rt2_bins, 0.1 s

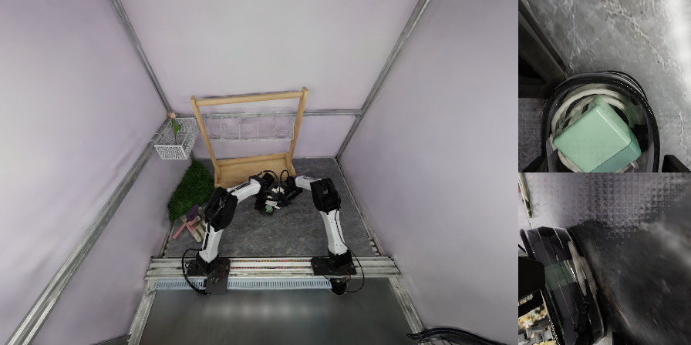R 328 -46 16, -39 77 -50, 18 -47 -86, 15. L 311 21 43, -6 -20 -98, -94 34 -1, 71. Camera -103 50 884, 63 1 -78, -1 -100 -1

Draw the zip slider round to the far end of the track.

0 126 125 129 128 128 127 213 128 128 129 128 128 128 75
